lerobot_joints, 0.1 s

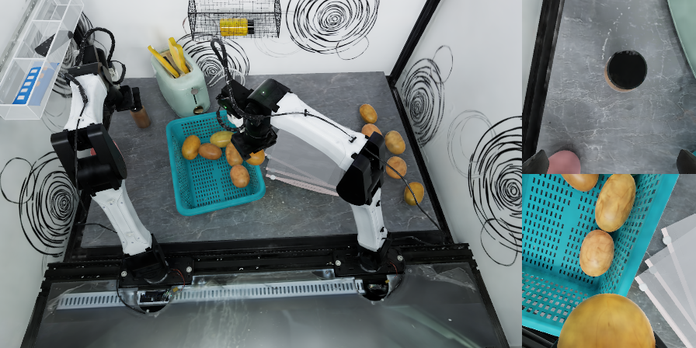R joints 49 116 120 -83 2 19, 274 25 201, 16 13 -98, 53 -85 -3, 55. L joints 13 117 109 -57 0 2, 479 423 168, 41 9 -91, 20 -98 0, 91. Camera -198 27 901, 49 -3 -87, -5 -100 1
{"right_j1.pos": 49.3, "right_j2.pos": 116.2, "right_j3.pos": 120.1, "right_j4.pos": -82.6, "right_j5.pos": 1.8, "right_j6.pos": 18.5, "right_grip.pos": 60, "left_j1.pos": 13.4, "left_j2.pos": 116.9, "left_j3.pos": 109.1, "left_j4.pos": -57.3, "left_j5.pos": 0.4, "left_j6.pos": 1.9, "left_grip.pos": 100}

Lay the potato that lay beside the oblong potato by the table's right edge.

{"right_j1.pos": 46.7, "right_j2.pos": 105.7, "right_j3.pos": 108.5, "right_j4.pos": -80.0, "right_j5.pos": 2.0, "right_j6.pos": 20.3, "right_grip.pos": 20, "left_j1.pos": 13.4, "left_j2.pos": 116.9, "left_j3.pos": 109.1, "left_j4.pos": -57.3, "left_j5.pos": 0.4, "left_j6.pos": 1.9, "left_grip.pos": 100}
